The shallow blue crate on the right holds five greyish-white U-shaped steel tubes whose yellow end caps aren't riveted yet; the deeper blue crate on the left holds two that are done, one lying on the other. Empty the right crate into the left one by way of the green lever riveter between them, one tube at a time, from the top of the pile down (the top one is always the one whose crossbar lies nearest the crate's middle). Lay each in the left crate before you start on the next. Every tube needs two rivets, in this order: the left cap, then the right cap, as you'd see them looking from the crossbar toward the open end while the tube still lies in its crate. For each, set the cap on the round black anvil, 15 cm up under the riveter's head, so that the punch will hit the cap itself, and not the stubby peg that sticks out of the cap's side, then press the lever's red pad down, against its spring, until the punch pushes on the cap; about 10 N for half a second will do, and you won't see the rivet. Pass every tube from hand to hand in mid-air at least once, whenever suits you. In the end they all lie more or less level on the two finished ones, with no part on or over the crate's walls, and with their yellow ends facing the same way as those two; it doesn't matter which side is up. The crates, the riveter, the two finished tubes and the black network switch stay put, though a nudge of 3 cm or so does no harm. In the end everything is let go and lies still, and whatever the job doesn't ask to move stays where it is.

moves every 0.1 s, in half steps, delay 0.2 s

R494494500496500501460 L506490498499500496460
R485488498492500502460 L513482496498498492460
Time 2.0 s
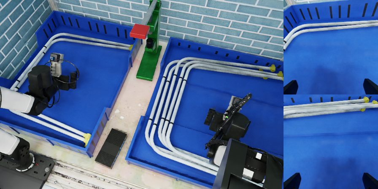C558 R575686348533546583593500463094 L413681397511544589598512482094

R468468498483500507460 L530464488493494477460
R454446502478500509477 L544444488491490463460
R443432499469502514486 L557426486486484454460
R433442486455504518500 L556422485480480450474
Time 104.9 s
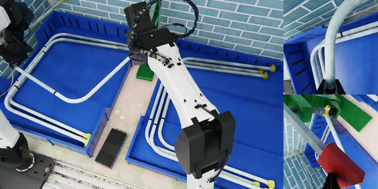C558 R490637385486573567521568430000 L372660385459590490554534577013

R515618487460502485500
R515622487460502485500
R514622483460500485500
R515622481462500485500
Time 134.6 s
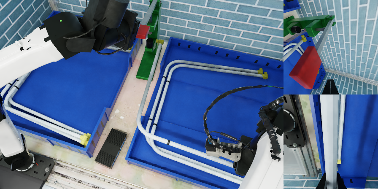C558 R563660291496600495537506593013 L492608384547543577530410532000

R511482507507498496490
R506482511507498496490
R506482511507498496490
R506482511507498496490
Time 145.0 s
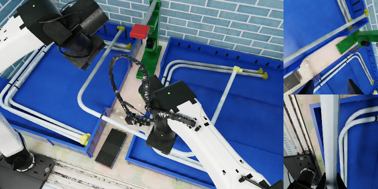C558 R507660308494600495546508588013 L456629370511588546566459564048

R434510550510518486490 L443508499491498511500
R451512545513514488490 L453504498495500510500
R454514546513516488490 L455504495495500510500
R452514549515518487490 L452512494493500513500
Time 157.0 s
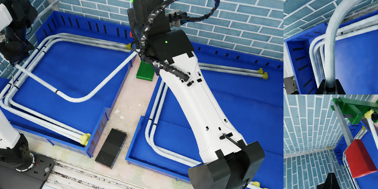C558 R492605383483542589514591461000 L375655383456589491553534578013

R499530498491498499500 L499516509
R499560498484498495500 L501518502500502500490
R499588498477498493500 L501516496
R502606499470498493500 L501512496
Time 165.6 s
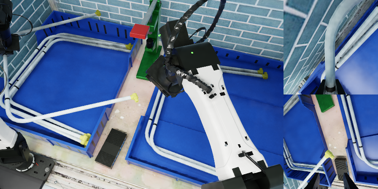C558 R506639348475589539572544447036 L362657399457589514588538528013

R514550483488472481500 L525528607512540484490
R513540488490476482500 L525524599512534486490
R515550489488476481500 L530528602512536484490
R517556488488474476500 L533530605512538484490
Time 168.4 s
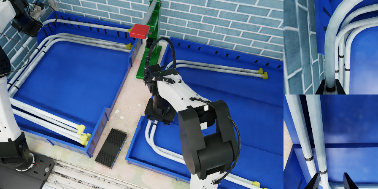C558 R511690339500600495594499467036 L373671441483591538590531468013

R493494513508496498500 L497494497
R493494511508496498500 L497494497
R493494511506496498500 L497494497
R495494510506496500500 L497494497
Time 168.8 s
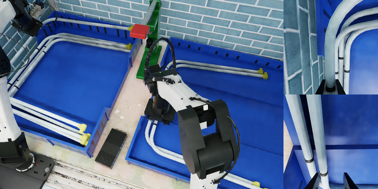C558 R511691339500600496594499467036 L374671442483591539590530468013

R497494509 L497494497
R499494509 L497496497
R499494504 L497496497
R499494503 L499496496
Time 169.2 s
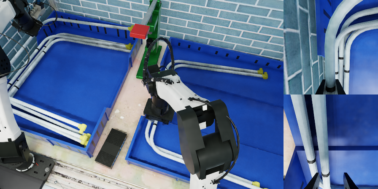C558 R510691340500600497595499468036 L374671442483591539590530468013

R499494503 L499496498
R499494503 L499496496
R499494503 L499496496
R499494503 L499496498
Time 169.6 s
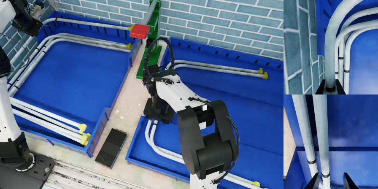C558 R510691340500600498595499469036 L374671442483591539590530468013

R499494503 L499496498
R499494503 L499496498
R499494503 L499494498
R499494503 L500494500
R499496503 L500496500
R498496501 L500494500
L500494500
L500494500
L500496500
L500496500
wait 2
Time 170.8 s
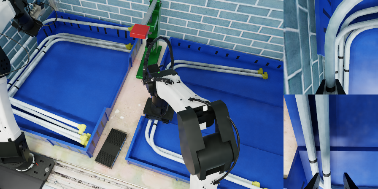C558 R510690341500600499595500469036 L374670441483591538590530468013

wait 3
L502514499
L502528499499500503490
L504552499499500504490
L504568499500500506490
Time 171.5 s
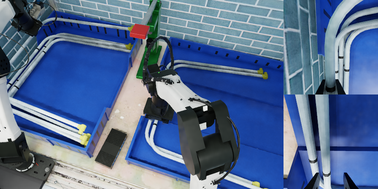C558 R510690341500600499595500469036 L374670441483591539590530468013

L503554503502500506490
L506544511504500507490
L505534517508500506490
L506540513506500506490
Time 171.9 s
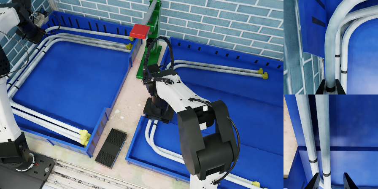C558 R510690341500600499595500469036 L374680439482592535589531467013

L504536507
L504530507
L504528507
L506534505
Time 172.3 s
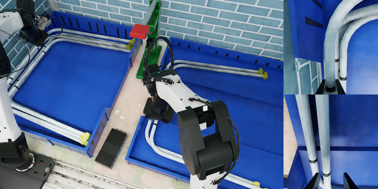C558 R510690341500600499595500469036 L374683440480591537589533468013

L507538502
L505532503
L505534503
L505538503
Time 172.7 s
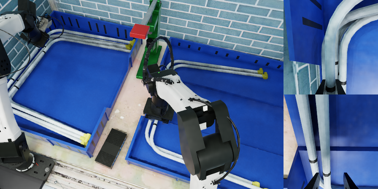C558 R510690341500600499595500469036 L374685440479590539588534468013

L507538502
L505534503
L505530503
L504530501
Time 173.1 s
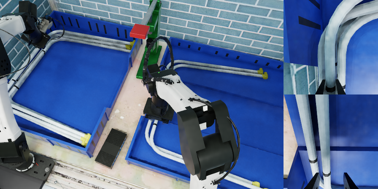C558 R510690341500600499595500469036 L375687440480590539588534468013

L504530501
L504530501
L502526499
L502526499
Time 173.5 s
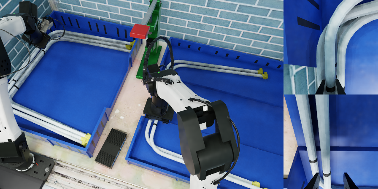C558 R510690341500600499595500469036 L375687440479589540588534468013

L501524497
L499522496
L498518494
L499514496
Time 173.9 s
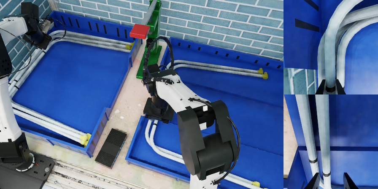C558 R510690341500600499595500469036 L375688441478589540588536469013

L499514496
L499514496
L499512496
L499508496
L501508497
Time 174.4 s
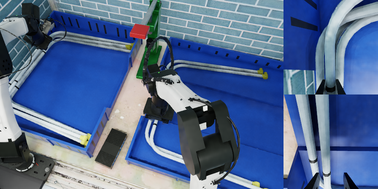C558 R510690341500600499595500469036 L376689441478589539588535469013

L501508497
L501506497
L501506497
L501506497
L499506498
L499506496
R500504500 L499502498500500500514
R500506500500502500500 L500496500500500500512
R500514500 L502496499500500500511
R500520500 L500482500
R501526502 L503454495
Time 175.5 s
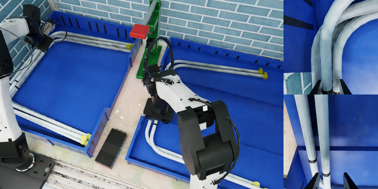C558 R510691340500600498595499469036 L376692440479590538588534468024

R499528504 L506434486
R497528505 L511408476
R497528505 L513382467
R499530504 L517364467507498502500
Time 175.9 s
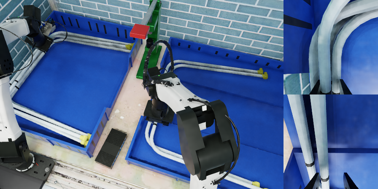C558 R510693340500600499595500469036 L376692440479591537588533467025

R499526504 L516366478513498502500
R499524503 L519370486516494497500
R500522500 L517382488518492492500
R500522500 L516388491518490490500
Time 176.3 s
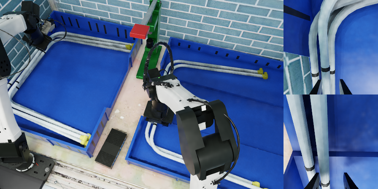C558 R510695340499600500595501469036 L378686434480592533588531465025

R501520497 L517392493520490490500
R500520500 L518394497520490491500
R499516498 L516398499520492491500
R500512500 L515398502521492493500
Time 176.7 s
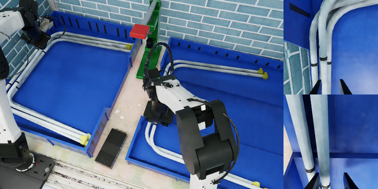C558 R510696341499600500595501469036 L380681431483593531591527469025

L513400502523492493500
L513398502523492493500
L511400503523494493500
L509406503522496495500
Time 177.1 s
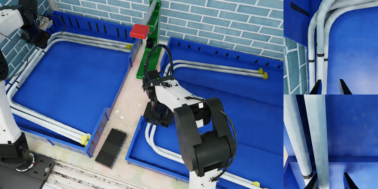C558 R510697340500600499595500468036 L382678430485594531593524472025

L506412506520496498500
L504416507521498500500
L504416507521498500500
L505416509521498500500
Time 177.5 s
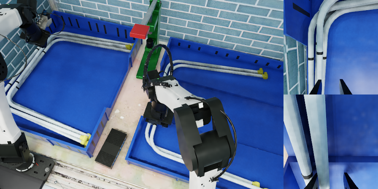C558 R510698340500600499595500468036 L383677429487594531594522473025

L503422510519498500500
L502440508515498502500
L499468503509500501500
L497496499
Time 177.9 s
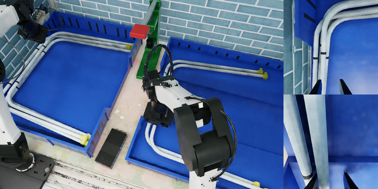C558 R510698340500600499595500468036 L384670430487592536594523475025

L496510499
L496514499
L496514499
L496512499
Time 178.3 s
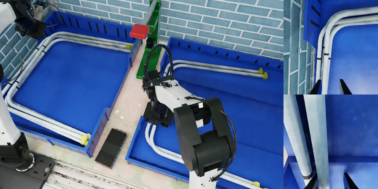C558 R510698340500600499595500468036 L384664431487590541594524476025

L497512499
L497512499
L497512499
L498510501
L498508501
L499506503
L501506502
L501504502
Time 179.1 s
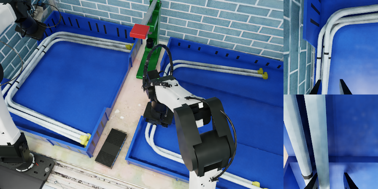C558 R510698340500600499595500468036 L384665430486591540594525476025

L501504502
L500504500
L500504500
L500504500
R494500500500500500465 L523494486498490486475
R486500502500500500465 L546486473497482471475
R490500503499500498485 L565472459499476463491
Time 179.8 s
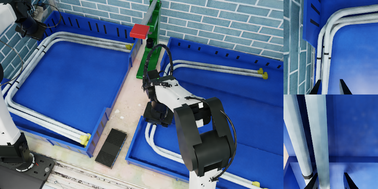C558 R510697340500600499595500468036 L384665431486591540594525476025

R496500501499502498489 L582458447499476458500
R499500498499502498489 L579444444500476460500
R501496497499500498489 L578424442504476461500
R499490498 L574420441505476463500
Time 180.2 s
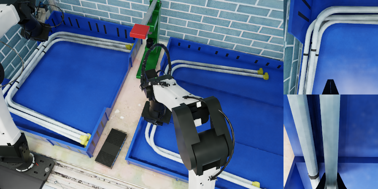C558 R508697341499600499595501468013 L391666427495593537598512485000

R499486498 L576424436505476463500
R499486498 L561440447503482470500
R499476498 L559442448501482470500
R500464500 L561440447502480468500
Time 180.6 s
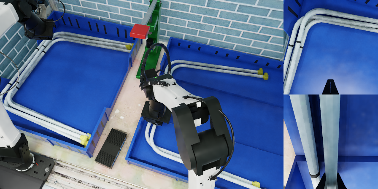C558 R508697341499600499595501468013 L402658421504592540600497495000

R499452503 L571436438502478466500
R501456504 L558440446504482472500
R504434499 L571426440508478466500
R505410496503500495490 L583418432508472460500
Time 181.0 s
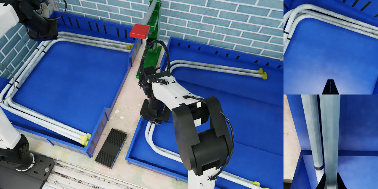C558 R506694341498600497595501469013 L411652415512590541599486503000

R510384472504486492490 L606406423513468454500
R517370448507472489490 L615390426517466448500
R528370422507458489490 L611388434519464448500
R536378413507448489490 L603392442519460448500
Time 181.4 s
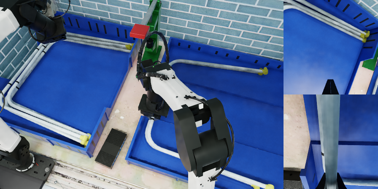C558 R505685341498600496596501471013 L425642406522586546595470512000

R542404426507450489490 L587406456519462452500
R545430436505454490490 L573414466516466457500
R545448442503456491490 L559418475517468461500
R539466456503466491490 L538430486515474468500
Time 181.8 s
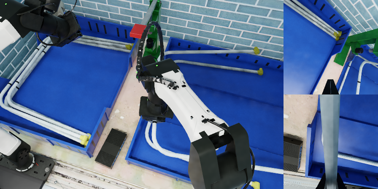C558 R506668330497600498600503492013 L444630396533576556584449520000

R537468459506466492490 L542420487517476467500
R540468460508466493490 L548410485520478464500
R543466455509464495490 L559398481523478461500
R538468467509470495490 L550408486520484464500
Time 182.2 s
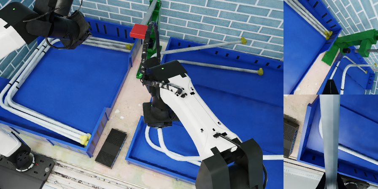C558 R509663324497600496600503506013 L452627393534572561576441527000

R538474469510468497490 L546410492520482462500
R542480468510466497490 L551412495517480461500
R547480462510462497490 L565410492518480459500
R538480473510472497490 L553424494514486466500
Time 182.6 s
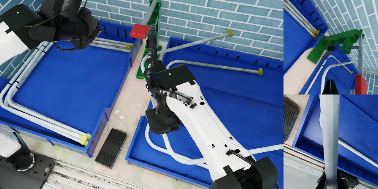C558 R512660317497600497597504524013 L462618390539562568565429527000

R540482475510468497490 L552432498510484465500
R544488474510464497490 L556434497506482460500
R549490470510462497490 L564430497508482458500
R556488464510456497490 L575442487503486457500
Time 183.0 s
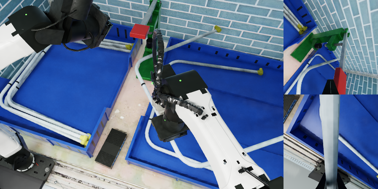C558 R516658312496600497593505537013 L472611388543553573554420527000

R564488463511448496490 L578452488500484460500
R552494473510456497490 L555458493498486467500
R561496473509454495490 L551474495500488475500
R567500473509450495490 L542488495500490481500
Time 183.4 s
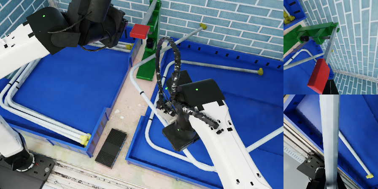C558 R524656306496600497584506553013 L484608386546547575540413530000

R581502470509446495490 L530482497503492484500
R585502469511444494490 L520474496504496486500
R583502472511444494490 L504464499505496488500
R582506474509444495490 L498458501507496487500
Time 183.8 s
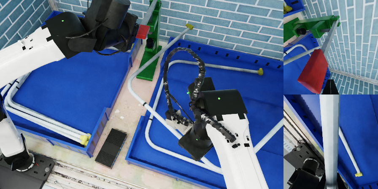C558 R534657301496600497573505568013 L491611385546547576535412533000

R581506477509446495490 L498460501507498487500
R579508477507448496490 L499464498505498488500
R574506481507452496490 L499468498503498491500
R565506486508456498490 L497472497504500492500
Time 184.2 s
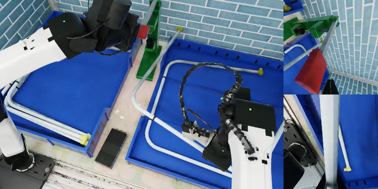C558 R547657296497600497560504580013 L492610385546545576533412533000

R548506493510462497490 L497482497
R539506496508468498490 L497494497
R533506498506474498490 L497498497
R530506497506480498490 L497498497
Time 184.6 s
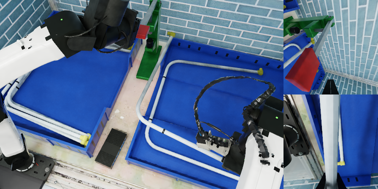C558 R557658293498600497548504588013 L492607386547542578530410531000

R527506498506484498490 L497498497
R520504502506486498490 L497498497
R517504501506488500490 L497500497
R517504501506490500490
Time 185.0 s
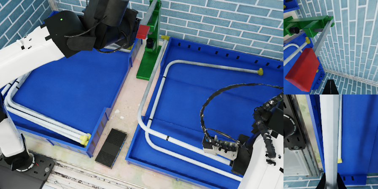C558 R561658291498600497542504591013 L492607385547542578529410531000

R519502500506492500490 L499506498
R515502502506492500490 L502506499
R510500505506492500490 L502504499
R506498506506494498490
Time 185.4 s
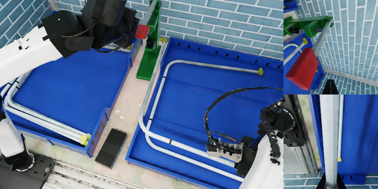C558 R564659290498600496539504592013 L491606385547542578529409531000

R504498507508496498490
R502498506508498498490
R502498506508498498490
R502498506506498498490
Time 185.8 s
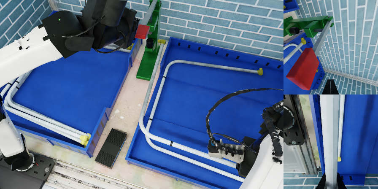C558 R565659290498600496537505593013 L491606385547542578529410531000

R501498504506498498490
hold
hold
R496500501
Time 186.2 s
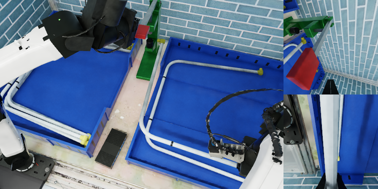C558 R565659291499600497536503593013 L491606385547542578530410531000

R496502501
R496502501
R496502501
R496502501
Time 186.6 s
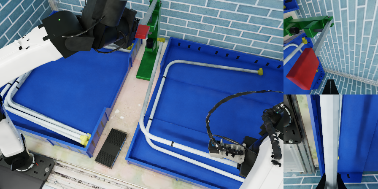C558 R565659291500600498536502593013 L491606385547542578530410531000

hold
hold
hold
hold
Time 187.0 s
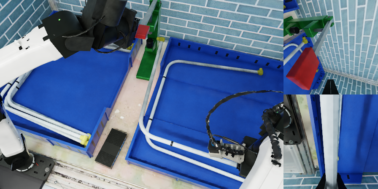C558 R565659291499600499536501593013 L492606385547542577530410531000

R489500504501506502490
R477500507499512503490
R458502513498512501490
R443500520500510500490
R440500517500508500490
R448498514500506500490
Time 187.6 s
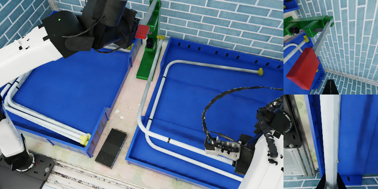C558 R563659293499600499537502593013 L492606385547542577530410531000

R465502509500506500490
R479504507499504498490
R490510503
R497512503
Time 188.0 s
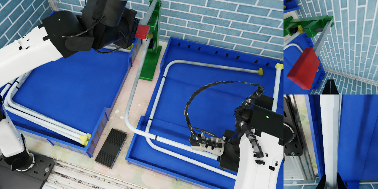C558 R553660296498600499535502594013 L491607385547542577530410531000

R501510502 L501530497491500505500
R503506503 L503562495484500509500
R504504505503500497490 L502590493475498514500
R504502505 L503588495477498514500
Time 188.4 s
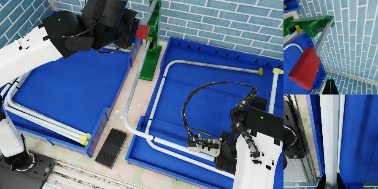C558 R552662295497600497536504593013 L491607385547543577530410532000

R504500505 L501606497474498517500
R504500505 L499612498472498517500
R504498505 L497610499472498517500
R504498505 L497592499476498516500
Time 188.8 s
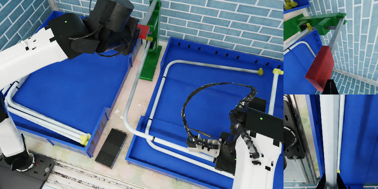C558 R552662295497600498537503593013 L492615383546552572534415539000

R504498505 L495598497476498518500
R503498503 L492598500476498518500
R503498503 L490596501476498518500
L490592501478498517500
